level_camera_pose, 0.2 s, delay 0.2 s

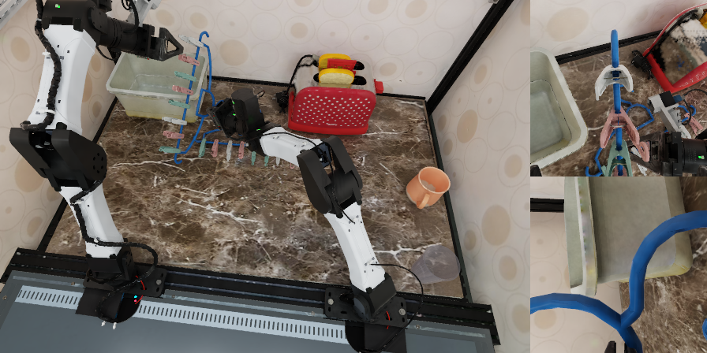R -146 708 649, -72 32 61, 29 94 -15, 6. L -225 493 657, 58 62 53, 80 -27 -54, 88. Camera 837, 2 86 51, 100 -3 0
R464677412428532561529594485006 L444623414558562553580473446088

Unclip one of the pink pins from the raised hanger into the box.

R464677412428532561529594485000 L443625413556564552581471449087
